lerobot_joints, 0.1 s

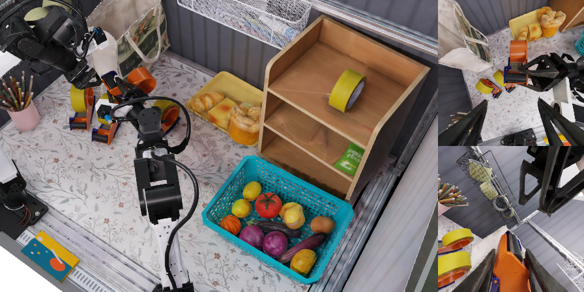R joints 45 121 73 65 -29 -49, 352 161 266, 26 93 27, 46 -37 81, 46. L joints -22 89 118 -86 -5 3, 312 193 341, 54 -10 -84, -36 -92 -12, 77. Camera -249 -593 1248, 49 33 -81, 55 -83 -1
{"right_j1.pos": 44.8, "right_j2.pos": 120.6, "right_j3.pos": 73.1, "right_j4.pos": 64.8, "right_j5.pos": -29.2, "right_j6.pos": -49.0, "right_grip.pos": 51, "left_j1.pos": -22.2, "left_j2.pos": 89.1, "left_j3.pos": 117.7, "left_j4.pos": -86.3, "left_j5.pos": -4.8, "left_j6.pos": 3.0, "left_grip.pos": 86}

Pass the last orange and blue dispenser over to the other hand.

{"right_j1.pos": 44.8, "right_j2.pos": 120.6, "right_j3.pos": 73.1, "right_j4.pos": 64.8, "right_j5.pos": -29.2, "right_j6.pos": -49.0, "right_grip.pos": 6, "left_j1.pos": -23.2, "left_j2.pos": 90.1, "left_j3.pos": 118.5, "left_j4.pos": -87.5, "left_j5.pos": -3.8, "left_j6.pos": 3.6, "left_grip.pos": 84}
